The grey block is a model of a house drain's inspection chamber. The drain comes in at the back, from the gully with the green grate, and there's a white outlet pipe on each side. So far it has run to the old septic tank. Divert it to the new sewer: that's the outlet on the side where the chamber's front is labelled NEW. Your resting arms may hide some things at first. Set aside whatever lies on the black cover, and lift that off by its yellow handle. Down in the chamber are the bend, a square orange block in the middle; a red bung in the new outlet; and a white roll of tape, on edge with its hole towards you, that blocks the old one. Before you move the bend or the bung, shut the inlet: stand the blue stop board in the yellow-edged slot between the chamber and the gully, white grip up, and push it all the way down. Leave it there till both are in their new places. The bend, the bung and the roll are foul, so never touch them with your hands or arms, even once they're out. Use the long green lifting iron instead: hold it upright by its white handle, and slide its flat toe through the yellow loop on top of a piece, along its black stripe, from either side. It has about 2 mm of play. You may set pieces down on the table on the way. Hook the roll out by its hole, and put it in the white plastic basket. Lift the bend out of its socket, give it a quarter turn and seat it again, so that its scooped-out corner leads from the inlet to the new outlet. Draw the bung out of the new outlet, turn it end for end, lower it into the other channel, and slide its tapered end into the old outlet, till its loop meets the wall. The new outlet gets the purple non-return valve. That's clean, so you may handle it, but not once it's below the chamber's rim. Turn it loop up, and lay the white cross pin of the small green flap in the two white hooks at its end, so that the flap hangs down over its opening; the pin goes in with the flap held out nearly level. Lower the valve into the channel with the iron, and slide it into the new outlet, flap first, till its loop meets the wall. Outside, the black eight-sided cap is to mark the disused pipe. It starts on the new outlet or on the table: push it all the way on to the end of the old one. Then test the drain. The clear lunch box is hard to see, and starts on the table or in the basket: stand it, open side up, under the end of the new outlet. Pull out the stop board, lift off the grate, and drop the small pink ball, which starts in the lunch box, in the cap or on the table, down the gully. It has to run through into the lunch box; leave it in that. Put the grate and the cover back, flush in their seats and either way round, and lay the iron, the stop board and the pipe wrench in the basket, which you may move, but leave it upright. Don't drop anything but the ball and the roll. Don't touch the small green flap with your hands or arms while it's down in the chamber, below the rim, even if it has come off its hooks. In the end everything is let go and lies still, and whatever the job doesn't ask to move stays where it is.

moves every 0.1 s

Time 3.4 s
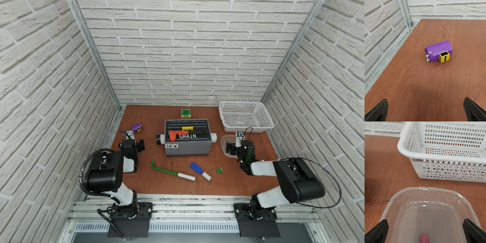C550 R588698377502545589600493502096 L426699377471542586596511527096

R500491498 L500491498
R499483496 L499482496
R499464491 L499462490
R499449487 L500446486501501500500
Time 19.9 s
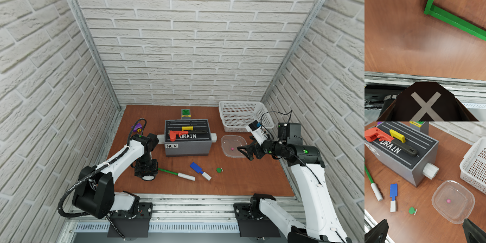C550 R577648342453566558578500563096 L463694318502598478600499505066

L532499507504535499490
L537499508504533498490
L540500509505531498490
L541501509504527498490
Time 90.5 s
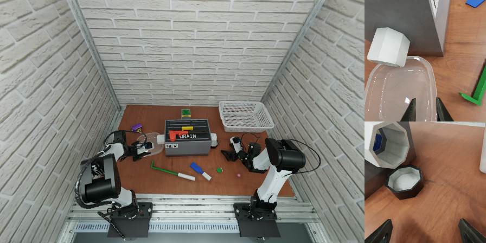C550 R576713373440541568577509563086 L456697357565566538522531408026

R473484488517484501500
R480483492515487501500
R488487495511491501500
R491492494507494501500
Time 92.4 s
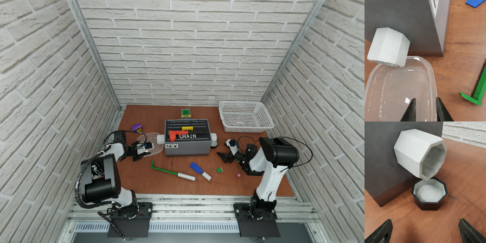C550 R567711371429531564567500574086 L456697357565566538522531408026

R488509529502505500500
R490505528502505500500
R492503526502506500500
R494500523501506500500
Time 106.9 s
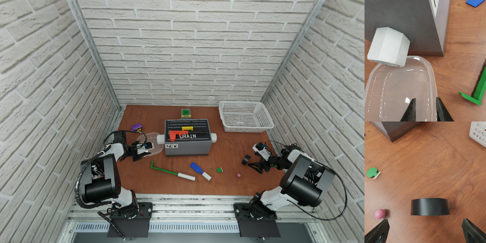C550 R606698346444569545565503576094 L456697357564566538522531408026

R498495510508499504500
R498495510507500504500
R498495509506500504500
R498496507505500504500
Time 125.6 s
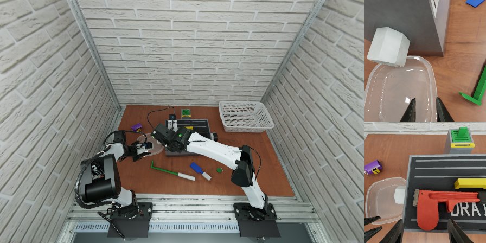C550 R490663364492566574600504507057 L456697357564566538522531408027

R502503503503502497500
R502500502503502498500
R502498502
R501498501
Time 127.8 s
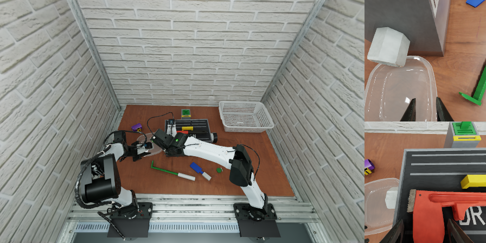C550 R490673367495563577600502505057 L456697357564566538522531408027

R502509503
R503506503
R504507503
R505507502498499497500
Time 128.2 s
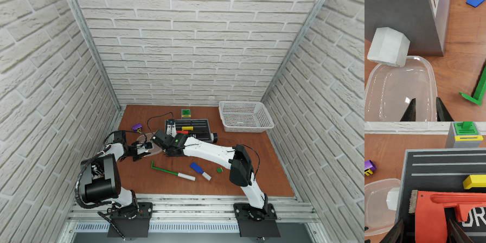C550 R489673367494563578600503505057 L456697357564566538522531408027

R505507502498500497500
R504506501498500497500
R503506500
R502506499
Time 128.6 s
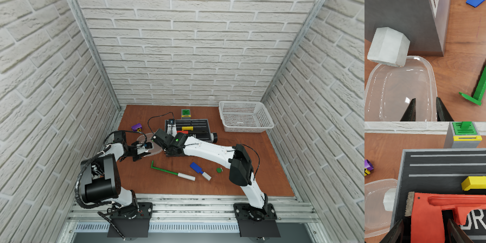C550 R490673368495563577600501505057 L456697357564566538522531408027

R502504499
R501503499
R500502499
R500502499
R500502499
R500502499
R500502499
R500502499
R500502499
hold
R500502499
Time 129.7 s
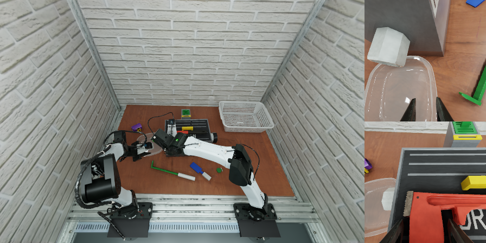C550 R490674368496564577600500505057 L456697357564566538522531408027

R500502499
R500501499500499500469
R500502499500499500469
R501502499500500500484
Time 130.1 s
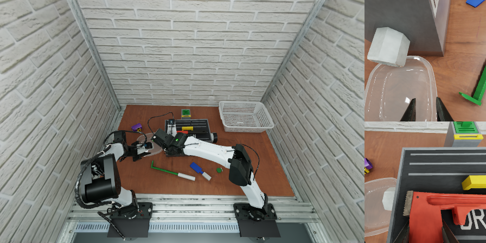C550 R490674368495564577600501505034 L456697357564566538522531408027

R501502499500500500493
R501502499500500500493
R501502499500500500492
R501502499
R501502499
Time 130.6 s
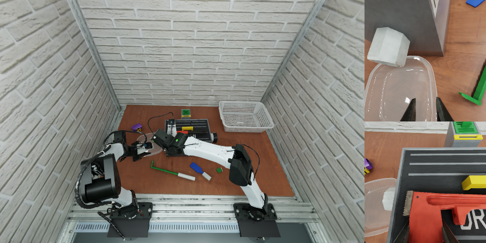C550 R490674368495563577600501505034 L456697357564566538522531408027

R501502499
R501502499
R501502499
R501502499
R501502499
R501502499
R501502499
R501502499
hold
R501502499
hold
R500497500499500500485
R499493500
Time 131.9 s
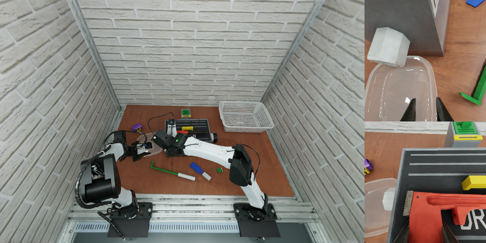C550 R490674368495563577600501505034 L456697357564566538522531408027

R500484496500499501490
R499475492
R499473492
R499472492500500500490
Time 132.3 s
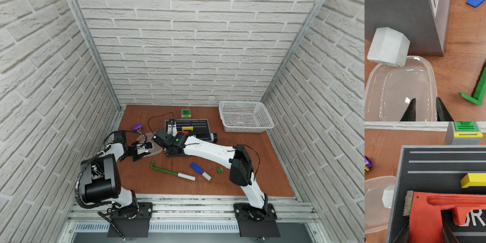C550 R491674367495566575600500506034 L456697357564566538522531408027

R498472495
R498474498504500501490
R497474501506501502490
R496475502507501503490
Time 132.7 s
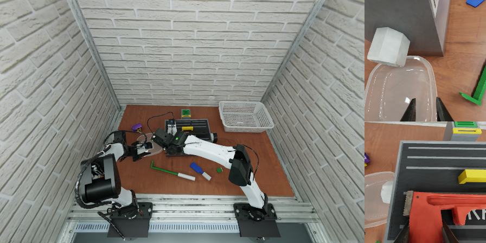C550 R491673365496568573600499506034 L456697357564566538522531408027

R496475502507501503490
R496474502507501503490
R496475503507501503490
R496476505507501504490
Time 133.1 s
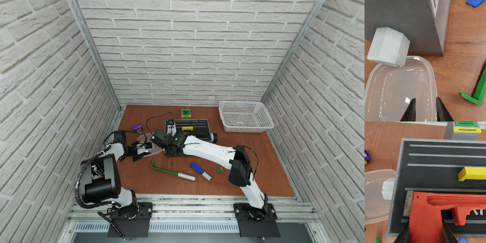C550 R491672364496569572600498507034 L456697357564566538522531408027

R497478508507502504490
R500482509506502503490
R501485508506502502490
R501490506505502501490
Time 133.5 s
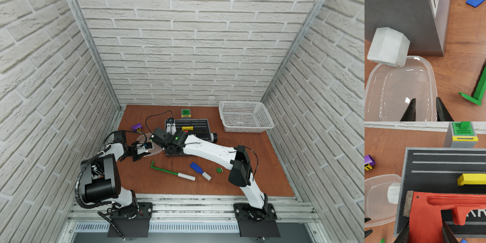C550 R490669365496566575600499506034 L456697357564566538522531408027

R501493504503501501490
R500495503
R500496502
R499497500
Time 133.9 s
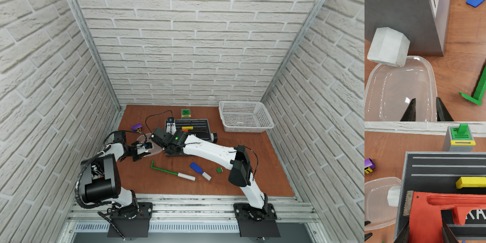C550 R490668365496565576600499506034 L456697357564566538522531408027

R500497500
R500497500
R500498500
R500498499
R500498499
R500498500
R500498500
R500498499
R500498499
R500498499
R504480502501500505490
R508463505501499508490
R512455510501499509490
R514451515500499509490
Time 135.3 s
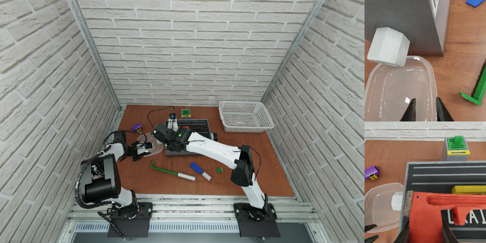C550 R492660368493562578600505505034 L456697357564566538522531408027

R518460518499499506490
R519474519496497503490
R520487519494496500490
R520491520493495499490
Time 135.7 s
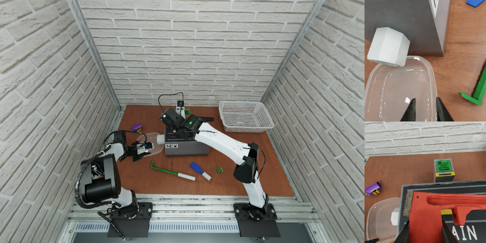C550 R499649377493560579600509502034 L456697357564566538522531408027

R519491521494494500490
R518492521495494500490
R517499521494493499490
R516502522494493499490
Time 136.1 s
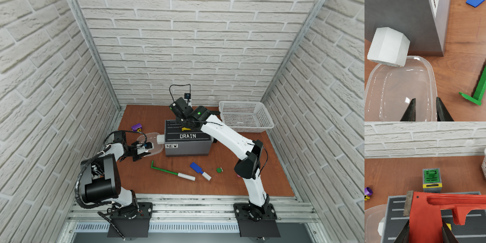C550 R509646386495563578600506502034 L456697357564566538522531408027

R516506525493493499490
R516513528492493499490
R515513528493493499490
R513517527493492499490
